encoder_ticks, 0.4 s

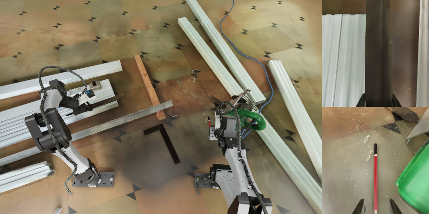R joints -4 46 26 -30 -1 -4, 241 -315 92, 64 -2 -77, -1 -100 2, 31. L joints 25 103 79 -60 33 88, 355 366 114, 31 -45 -84, -89 -45 -8, 27. Camera -156 -33 932, 53 1 -85, 1 -100 0
1999,2572,2345,1702,2035,2004,31,2333,3221,2947,1363,2418,3046,27

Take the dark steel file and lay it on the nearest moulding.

1992,2629,2281,1774,2025,2004,30,2458,3480,3276,1133,2449,3251,0
